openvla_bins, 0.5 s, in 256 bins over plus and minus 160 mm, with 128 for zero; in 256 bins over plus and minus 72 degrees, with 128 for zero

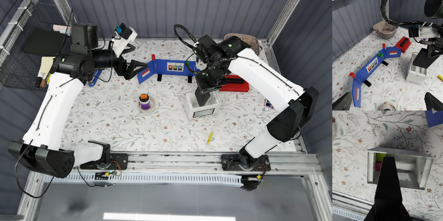R 154 -81 765, -8 36 93, 96 -23 17, 21. L -98 -186 665, 77 -22 60, 51 76 -39, 90. Camera 840, -1 -47 -88

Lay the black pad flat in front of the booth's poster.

121 117 114 131 119 135 0 191 143 126 165 164 164 254
